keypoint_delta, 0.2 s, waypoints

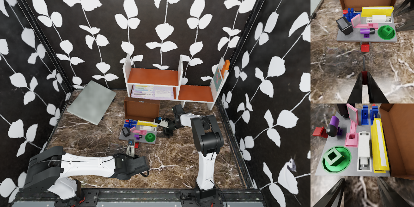R 40 866 502, -72 70 7, 10 0 100, 70. L -112 816 317, 1 74 67, 100 5 -6, 12. Camera 882, 1 76 65, 100 -2 0

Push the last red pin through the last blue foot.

R500500500500500495500500504 L466483521538498485565501494
